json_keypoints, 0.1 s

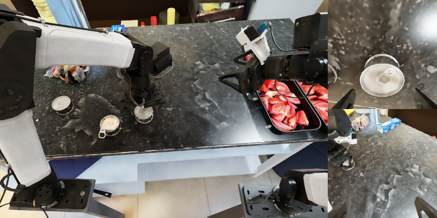R 308 -174 197, 49 70 -52, 82 -58 -2, 93. L 258 78 50, 1 0 -100, 37 -93 0, 85. Camera -80 -1 562, 56 3 -83, 3 -100 -1
{"right": {"points": [249.3, -258.6, 258.6, 261.5, -141.3, 197.7, 354.1, -206.7, 195.9]}, "left": {"points": [257.5, 77.6, 169.8, 277.7, 28.8, 49.9, 239.2, 126.6, 49.7]}}

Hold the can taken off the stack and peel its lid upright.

{"right": {"points": [254.4, -252.5, 251.3, 258.8, -133.5, 192.3, 356.2, -193.1, 189.8]}, "left": {"points": [227.9, 81.6, 209.6, 264.9, 40.4, 94.3, 240.9, 125.6, 90.2]}}
